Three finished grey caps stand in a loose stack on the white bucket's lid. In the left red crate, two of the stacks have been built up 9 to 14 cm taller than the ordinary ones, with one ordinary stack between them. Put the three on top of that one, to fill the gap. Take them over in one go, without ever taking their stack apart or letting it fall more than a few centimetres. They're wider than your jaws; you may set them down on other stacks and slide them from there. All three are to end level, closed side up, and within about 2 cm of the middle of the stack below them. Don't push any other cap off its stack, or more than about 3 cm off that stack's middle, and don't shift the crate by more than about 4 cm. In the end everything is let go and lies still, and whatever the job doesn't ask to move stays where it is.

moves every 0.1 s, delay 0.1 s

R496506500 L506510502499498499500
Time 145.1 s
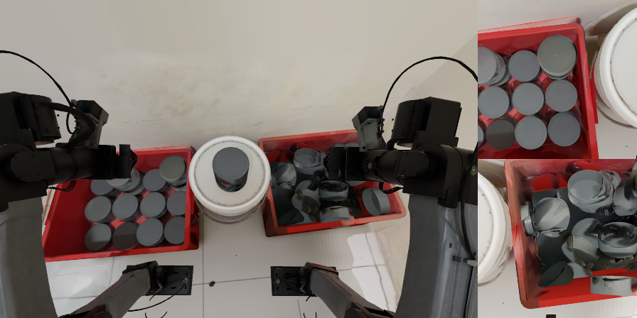C565 R567609299499589546600501500092 L431606299500586550600501498093

R492512501 L512520504498495497500
R485520504500499504490 L517532508492485492495
R478521505502499507490 L518537510487476488495
R475523505502497510481 L517531514486469485494
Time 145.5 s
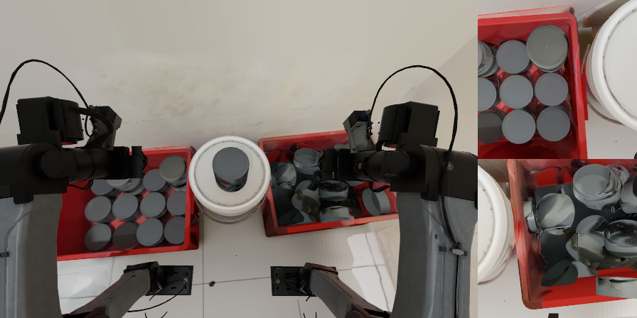C565 R565616301497590544600503501085 L436614301503590544600495503089

R472524505501496514486 L515526515486466484500
R471526507499495516476 L515522512486465484494
R469528508499494517482 L516519511487464484495
R467530509498493518474 L518519513488464483493
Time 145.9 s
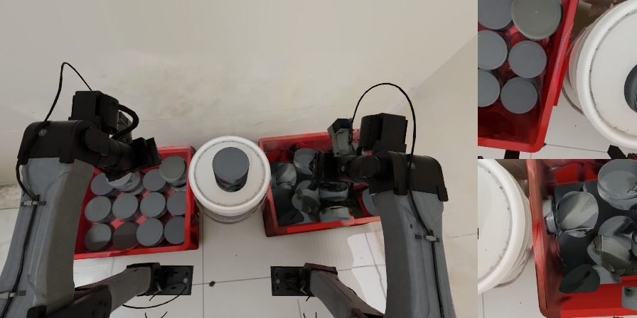C565 R559627304486589543599513504056 L442625304505596526592485536081

R467532508497493519483 L519520512487465483495
R467531508497493519478 L521523510485465482493
R466529507498493519485 L523527509484465481495
R466528507498493519484 L524527509484465481495
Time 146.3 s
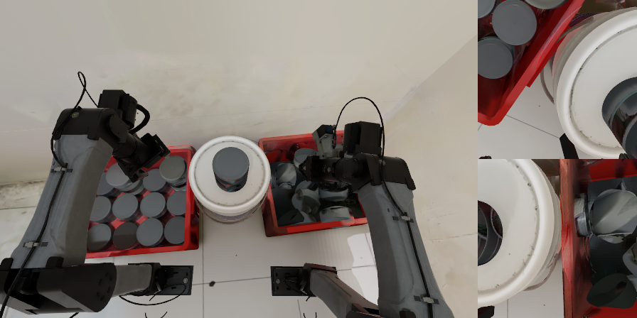C565 R551638307470587540595529510024 L446635307513598512571482568072

R466527506498493519491 L524528508483465481500
R467527506498493518494 L523528508483466481500
R467525506498493517500 L522527509483465481500
R468524506498495514500 L525527511484466481500
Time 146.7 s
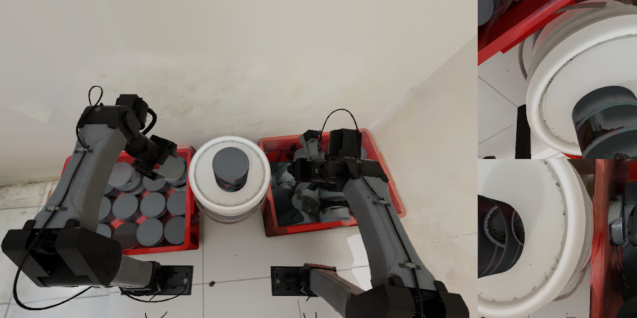C565 R544649311455581537589543515011 L452644309526596502542487590069

R469524506499496512500 L527529511484466480500
R470524506499498508500 L531538513486473484500
R471526506498499506500 L536544514489480487500
R476521505498500504500 L533540512492488491500
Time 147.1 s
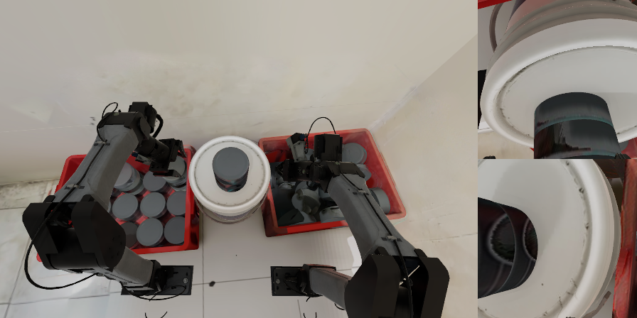C565 R537657314447577537585549520011 L458653314540592501514493599069

R482517504497501503500 L529531507494493494500
R489509502498501502500 L518517503496496496500
R494504501 L510508500497497497500
R497502500 L505504499497498498500
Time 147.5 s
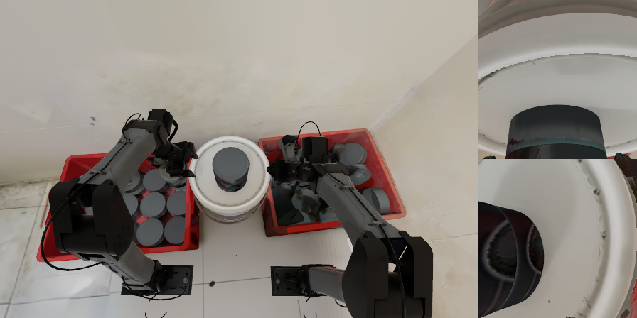C565 R530663316445575536583552520011 L466664318544590500504497600069

R497501500 L505503499
R497501500 L505503500
R497501500 L505503500
R498501500 L504502500
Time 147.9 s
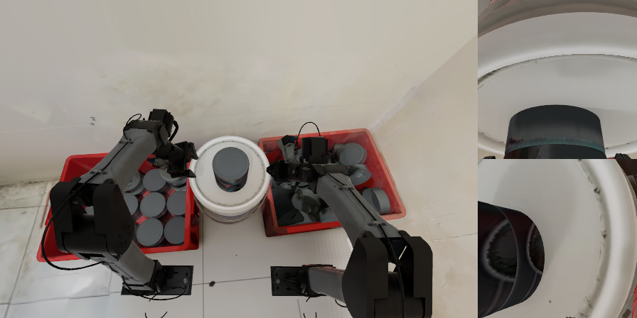C565 R530663316445575536583552519011 L467665318545589500503499600069

R499501500 L503501500
R499501500
hold
hold
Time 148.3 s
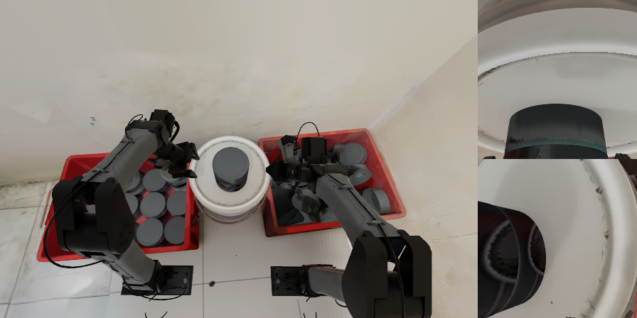C565 R530664316444575536583552519011 L468665318546589499503500600069

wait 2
R497506501 L503506500
R494512501 L506513500
R487523499 L514523498
R482529499 L520530496
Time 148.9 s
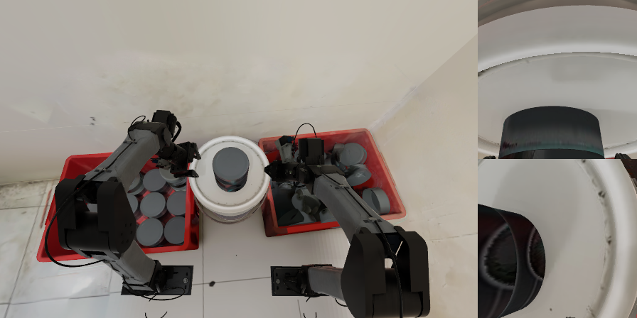C565 R528666317444574537583552521011 L469667319546589501503497600069

R478527498 L523528495
R478522498497501501500 L523523494497499500500
R480514499497502501500 L520514496
R482510500497502500500 L518510496
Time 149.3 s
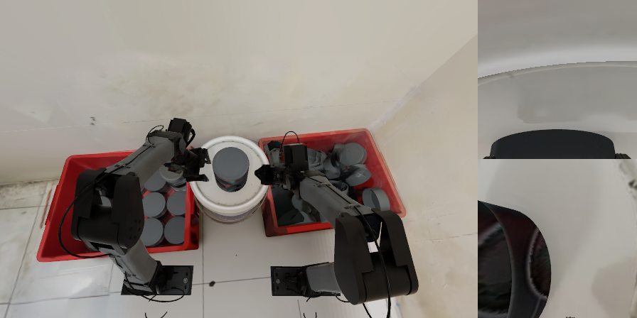C565 R520674317443574536582552522011 L478676318546589500505498600069

R486505501 L514506497
R489501503500502500500 L510504498
R489495503501500502500 L511500497498500499500
R487492500500498504500 L513497497499501496500
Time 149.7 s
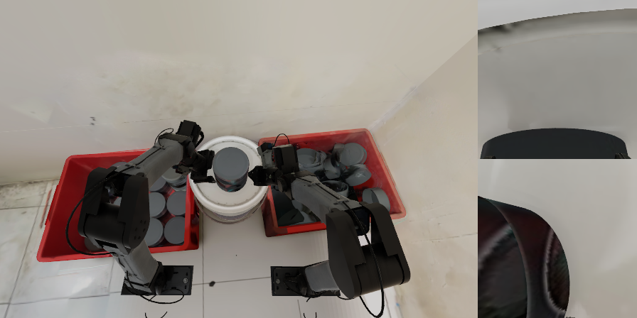C565 R515677316443575534582553521011 L483678317547588499505499600069

R482489496500494507500 L519492496499503492500
R475485493500491510500 L527488495499504489500
R469481491500488512500 L534484493499506485500
R463477488500486515500 L540480491498507482500
R463477487500486515500 L539480491498507482500
R463478487500486515500 L539480492499506483500
R463478487500486515500 L539481492499506483500
R464478487500486515500 L538480491498506483500
R464478487500486515500 L538481491498506483500
R463478487500486515500 L538480491499506483500
R463478487500486515500 L539481491499506483500
R464478487500486515500 L538481491498506483500
R462463493504485516500 L541466496502507481500
R461448498508485517500 L543452500506508479500
R460441497508485517500 L540444502507508479500
R458435495508485517500 L537437503508507479500
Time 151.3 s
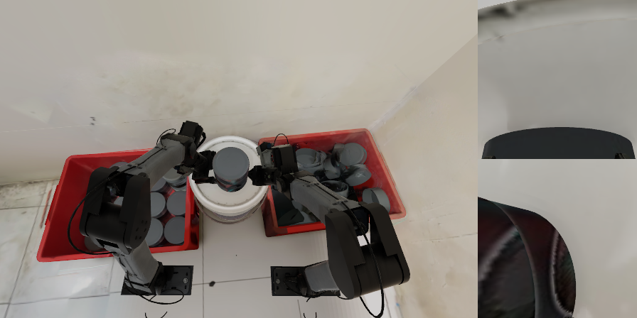C565 R514676316443575535582553520010 L484678316547588498505500600069

R456430496508485518500 L533432505509507479500
R455428496508485518500 L530430506510507479500
R454431495507485518500 L529435505509507479500
R455435494507485517500 L529439504509507479500
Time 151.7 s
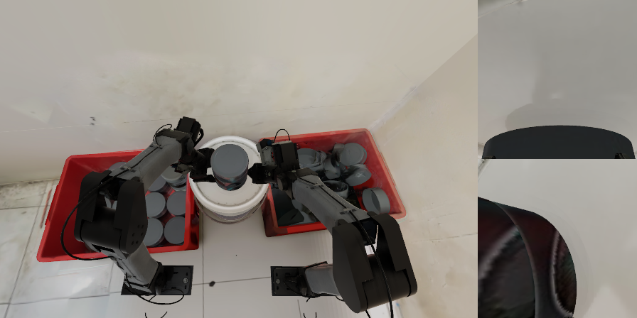C565 R513670316443574535582553521009 L483672316548588498505500600069

R457443493507485517500 L531445504509507480500
R459448493507485517500 L533450504509507480500
R460451492506485517500 L534452503508507480500
R460452492506485517500 L534453503508507480500
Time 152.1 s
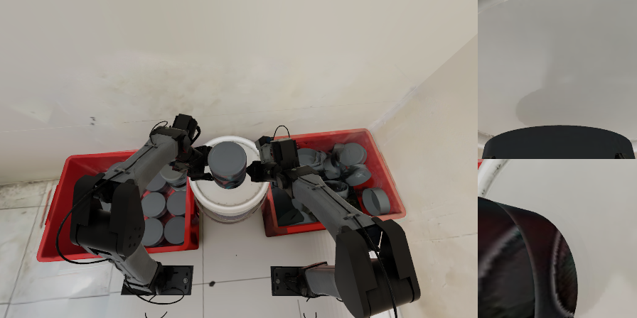C565 R512666316443574535582553522009 L482669317548587498505499600069

R460452492506485517500 L535453503508507480500
R460452492506485517500 L535453503508507480500
R460452492506485517500 L535453503508507480500
R460452492506485517500 L535453503508507480500
R456449493507486517500 L528459497506506482500
R452445494508486517500 L521465491503506483500
R443443491507486517500 L511464490503505483500
R436441489507486518500 L505465489503505483500
R428446486505487517500 L497464489505505483500
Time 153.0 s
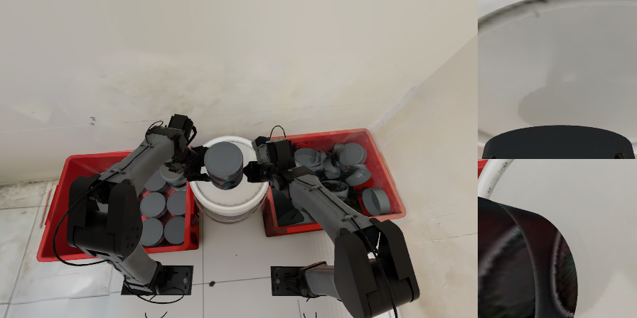C565 R508666316443574535582553522009 L478668315548588497504501600069

R423453484502488516500 L492464490506505483500
R415452482501489516500 L483463490507505483500
R409453481501489516500 L477464492509505484500
R406456478500490516500 L472467496510505485500
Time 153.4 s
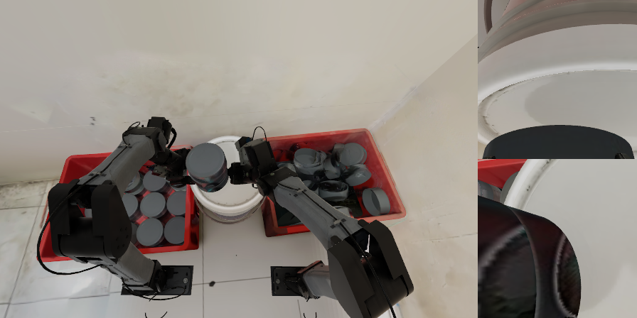C565 R493662313442573535581553524009 L464667312548588496501504600069

R406458476499491515500 L470471500511505486500
R406460475499491515500 L470475501511505486500
R406459476499492515500 L469477503512505487500
R407463475499492515500 L469482504511505487500
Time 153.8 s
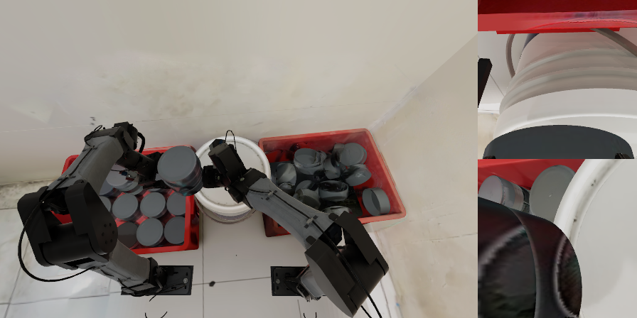C565 R473660310441573535581554524009 L443666308548588497499505600069

R407465473499492515500 L468487503510505488500
R407469471499492515500 L468492502510505488500
R407470471499492515500 L467495502510504489500
R407474471498492515500 L467500501509504489500
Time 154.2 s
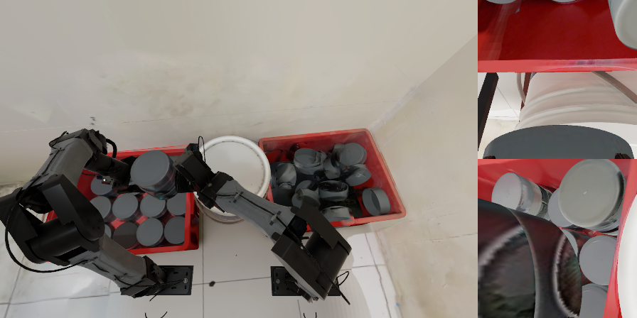C565 R453662306442573535581554523009 L424668305548588497499504600069

R408477471498492516500 L468504501508504490500
R411482470498492515500 L471512501508504490500
R414486470499492515500 L473518501507504491500
R417490471499492516500 L477524501507504491500
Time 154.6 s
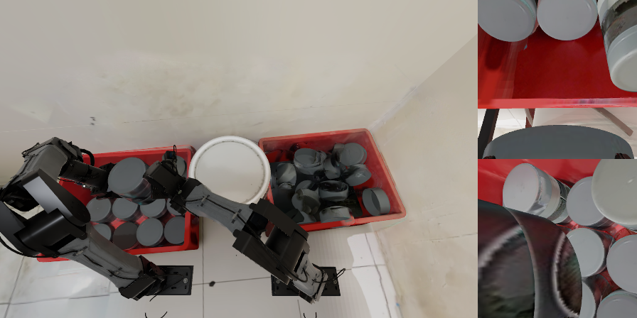C565 R434670303442574535581554522009 L405675302548588498499503600069

R419494472499492516500 L480529502506504491500
R423497474500492516500 L485535502506503490500
R426498475500492516500 L489539501505503490500
R431500476500492516500 L496543501504503490500
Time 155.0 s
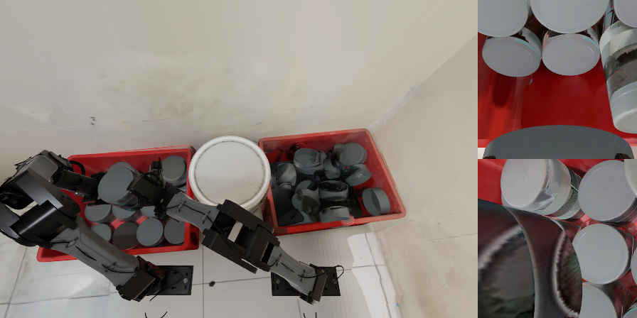C565 R420684300442574534581554521009 L391690299547588498500502600069

R434501477500493517500 L500545501504503490500
R437501479501493517500 L506548501503502489500
R438500480501493517500 L509550500502502489500
R441497482501492517500 L515548500502501488500
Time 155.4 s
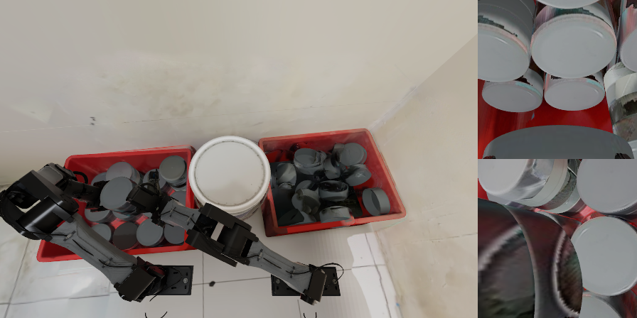C565 R412703298442574534581554520009 L383709298547588499501501600069

R443492483501492518500 L518545500502501488500
R445485484502492519500 L522539500502501488500
R445481485502492519500 L524536500501501488500
R446475485502493518500 L526532500501501488500
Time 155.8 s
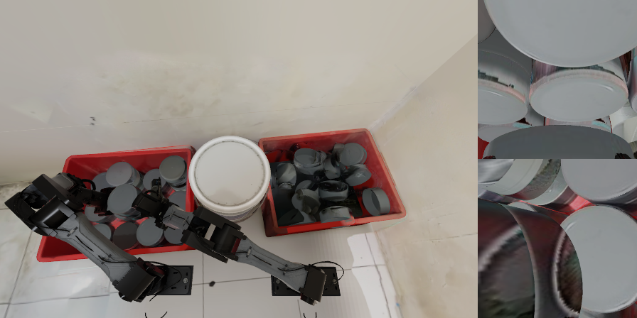C565 R409720298442574534581555520009 L379726297547588499502500600069

R447471486502493518500 L528529499501501487500
R448465486502492519500 L530524498501501487500
R448461486502492519500 L531520498501501487500
R448455487502492519500 L531514498501501487500
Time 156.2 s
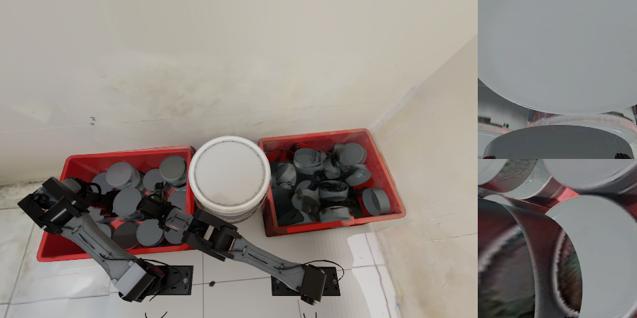C565 R408731297442574534582554520009 L379737297547588499502500600069

R447451487502492519500 L531510498500501487500
R449451486502492518500 L532508497500501487500
R451454486501492517500 L533507496500501487500
R453456485501492517500 L534506495499501487500
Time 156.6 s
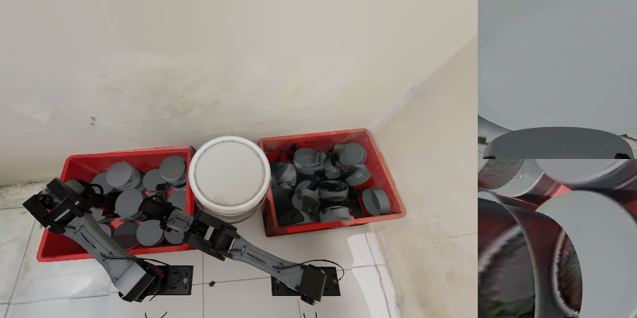C565 R408735298442574534581554520009 L378740298546589499502500600069

R455458484501492516500 L535507493499501486500
R456456483501492516500 L536506493499501486500
R455454484501492516500 L536506493498501486500
R454452484501492516500 L535506493498501486500
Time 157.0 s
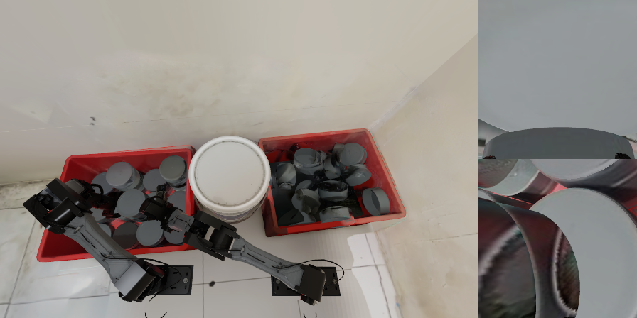C565 R408737298442574534581555520009 L378740298546589499502500600069

R454452484501492516500 L535506493498501486500
R454451484501492516500 L535506493498501487500
R454450484501492516500 L535506493499500487500
R454450484501492516500 L535506493498500487500
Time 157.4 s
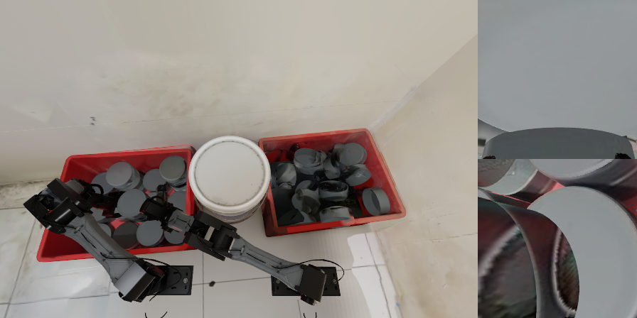C565 R408737297442574534581555520009 L378741298547588499503500600069

R454450485501492516500 L535505494498500487500
R466463492501494512500 L521503495499500492500
R477476498500497508500 L508500496499501496500
R491490503500500503500 L495496497500501500500
R504504509500503499500 L481492499500501505500
R499478513502502502500 L480492497500501504500
R495454516503501505500 L480493495499502503500
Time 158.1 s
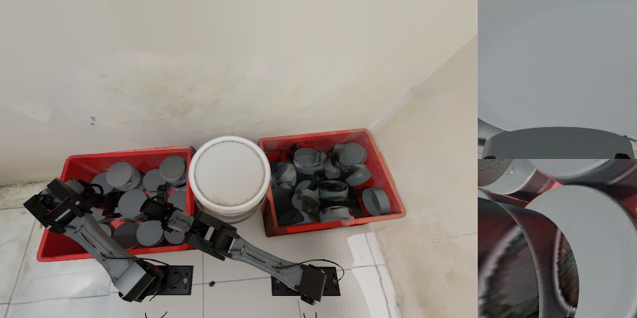C565 R408738297442574534582555519010 L378740298547588499503500600069

R500443515503501505500 L467477495501502505500
R497426518504501507500 L454463495503503509500
R498413522504502508500 L454458482506505511491
R503412523503503507500 L456453472508508514491
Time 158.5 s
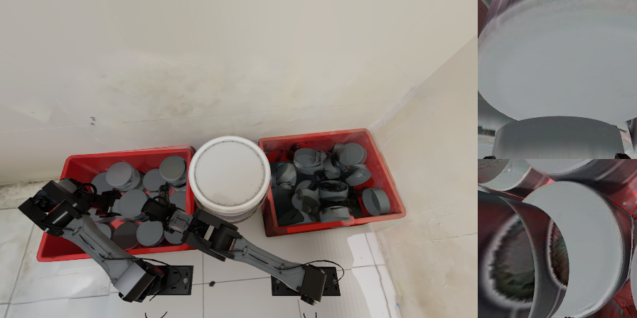C565 R413731296444576533583553518010 L372736297546589500502499600066

R507415523503503505500 L463450461511511517486
R509418521503503504500 L468454455513513519489
R511419520502502504500 L484472453513515519494
R512420519502502504500 L496489455514516519500
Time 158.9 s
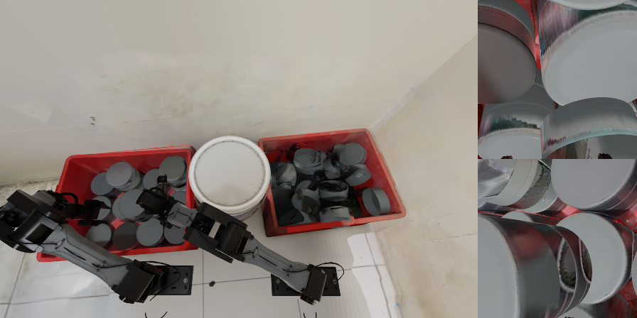C565 R416711300443574536582555516010 L364726286532594510508487599050

R514420520502502504500 L517508466511515514500
R515420520503502503500 L531520476508513510500
R519422519503501503517 L538524487505510505500
R522423518503501504517 L541523493503507501500
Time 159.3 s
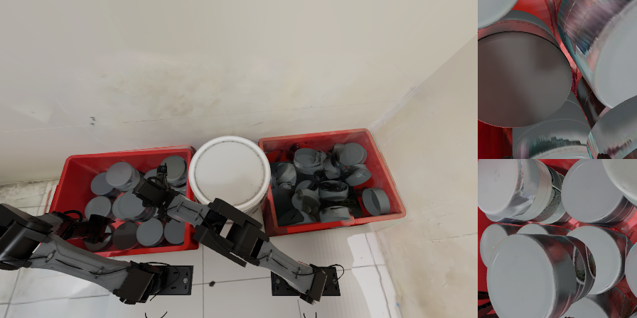C565 R422692303445575537583555514014 L371733274519596518521478595049

R528431516502502503537 L532517498502505500500
R533438514502502502529 L529515500502504499500
R539447511502501502540 L523512499501503499500
R544453509502501501527 L517508499
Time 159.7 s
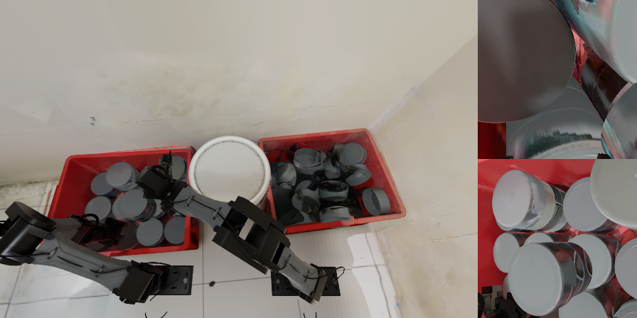C565 R431676306446574539583555511061 L381739273519596520526476593049

R543462508501500501522 L509504500
R540469506501500501509 L504502500
R532478504501499501506
R525484502
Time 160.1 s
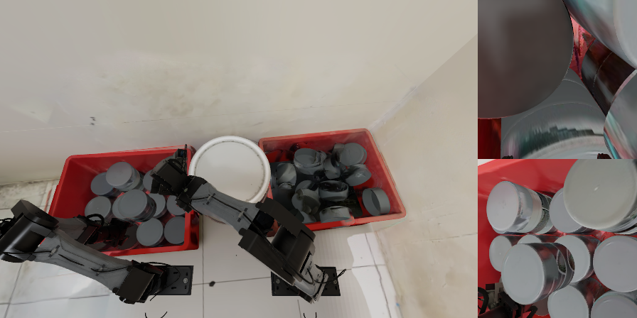C565 R444669307448576540584553509090 L384740273519596520527475593049

R515484503
R507482504502498502500
R502478506503499503500
R501478506503499503500
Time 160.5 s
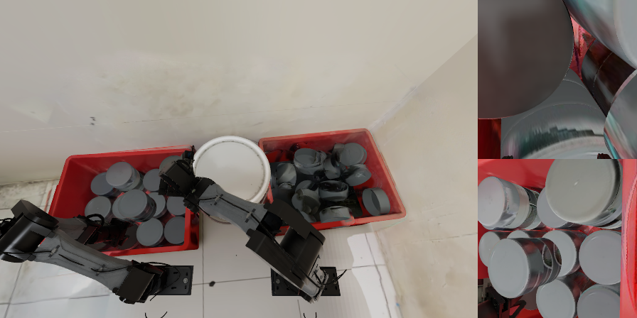C565 R449671305449577538585552509091 L385740273519596520527475593049

R501478507503499503500
R501478506503499504500
R501480506503500503500
R501487504
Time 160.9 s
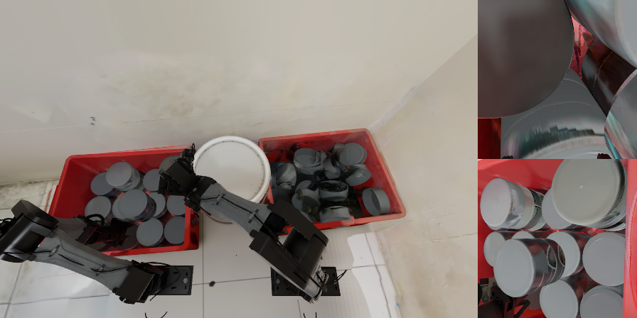C565 R449667306447576539584553510091 L385740273520596520527475593049

R500496502
hold
hold
L497496505501500503500
L493492510502500505500
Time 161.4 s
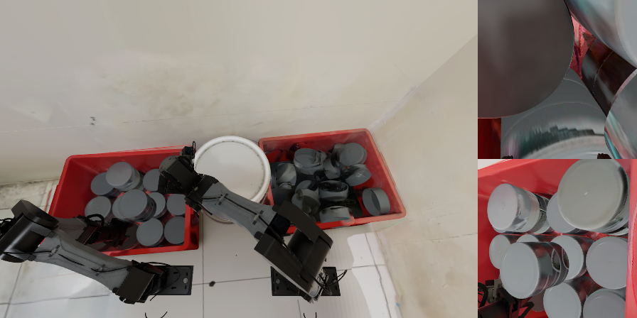C565 R449665307447575540583554511091 L385741273519596520527475593049

L493490517503500507500
L491487522504500510500
L493486528504499510500
L495486532503499510500
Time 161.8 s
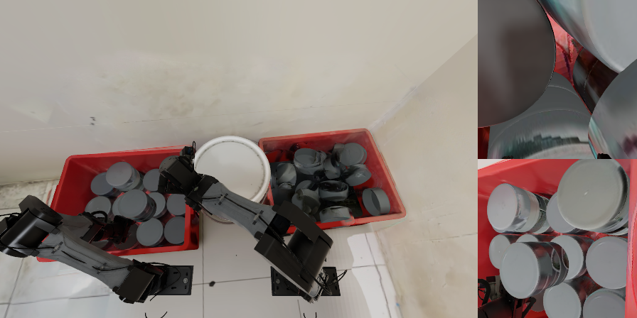C565 R449665307447575540584554511091 L386741277514596522530474592049

L496487535503498509500
L497487536503498507500
L498490535503497505500
L498493536503498505500
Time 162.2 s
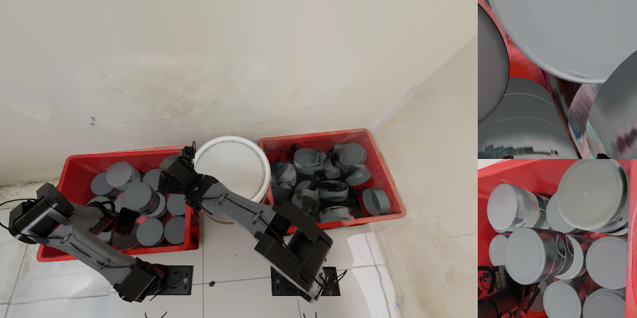C565 R449665307447575540584554511091 L390741286510597523532475591049

L499496533502498504500
L500498528501498502500
L499499522
L499500516
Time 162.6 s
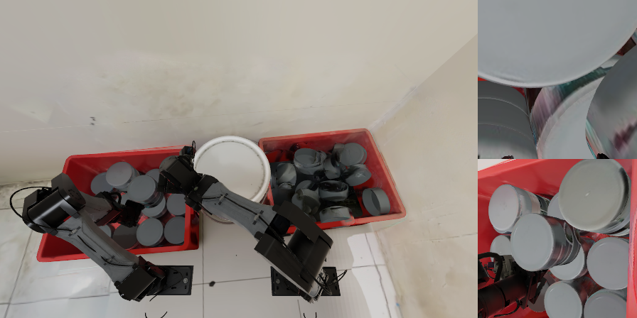C565 R449665307446574540583554511091 L393741294508597524532474591049

L497499511
L495499509
L493498508
L493498508
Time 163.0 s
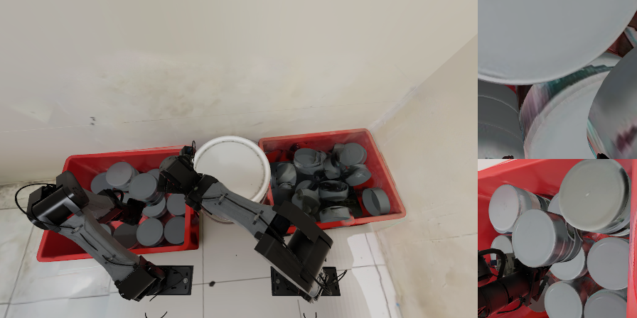C565 R449664307446574540583554511091 L394741295509597524530475592049

L493498508
L493498508
L493498507
L494498505
L496499503
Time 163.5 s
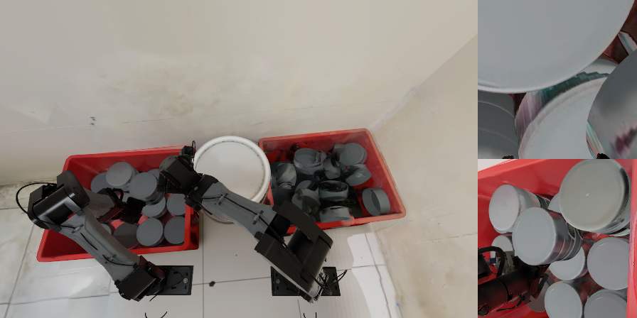C565 R449664307446574540583554511091 L393741296508597524531474592049

L498499501
hold
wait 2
L502494499502493503500
L504489497503485506500
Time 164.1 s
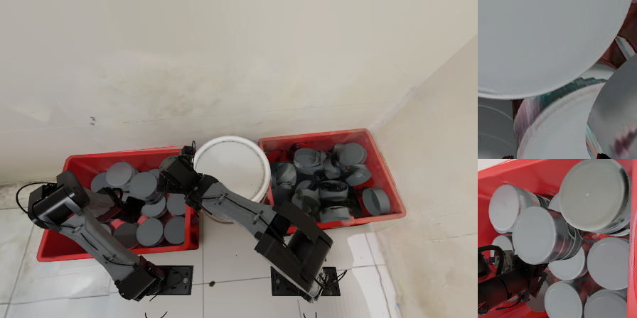C565 R449664307446574540583554511091 L392741297506597525531474592049

L512489494502479506500
L515489494501476505500
L514492497500474505500
L514494499499473505500
